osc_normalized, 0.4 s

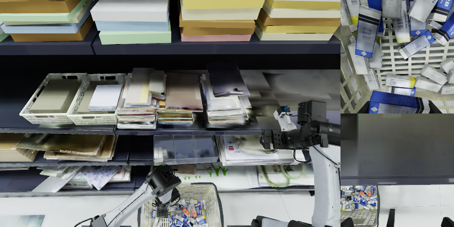R 272 -360 298, 46 0 -89, -2 -100 0, 95. L 172 85 -334, 2 3 -100, -100 5 -1, 58. Camera -83 35 882, 65 0 -76, 0 -100 0

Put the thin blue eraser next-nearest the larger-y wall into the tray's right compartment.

[0.000, 0.000, 0.000, 0.000, 0.000, 0.000, -1.00, -0.042, 0.085, -0.042, 0.066, 0.050, -0.006, 0.01]
